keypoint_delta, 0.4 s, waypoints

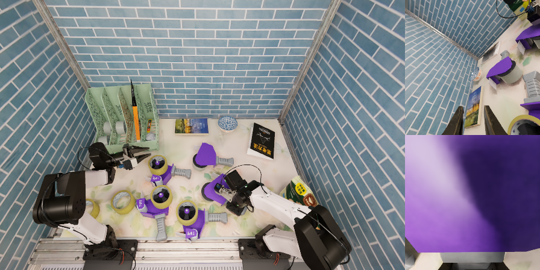R 151 858 296, -9 98 15, 56 -8 82, 32. L -233 677 462, 95 1 31, 18 80 -57, 25. Camera 880, 1 77 64, 100 -1 0

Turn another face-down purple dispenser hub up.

R499475502516497526480502474 L502501499500504497499496502
